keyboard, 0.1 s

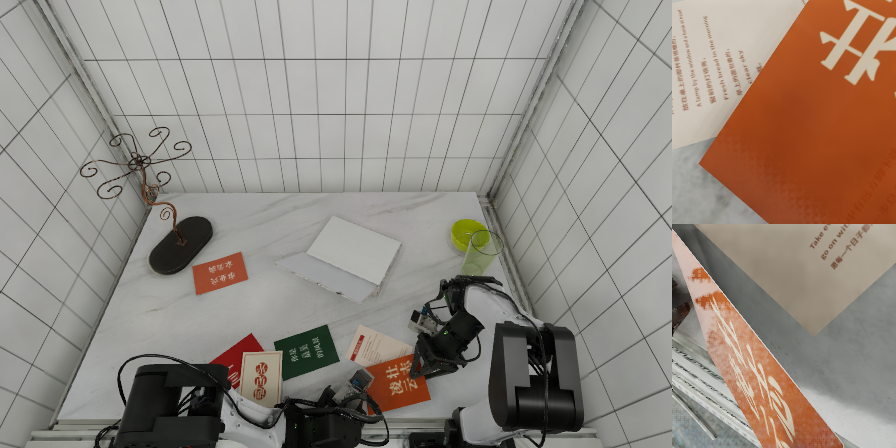R 178 809 253, -51 78 -36, 83 56 5, 29. L 51 863 228, 57 55 61, 72 1 -69, 9. Camera 876, 0 76 65, 100 0 0

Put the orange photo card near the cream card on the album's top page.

R> a1 r3 s1 j4
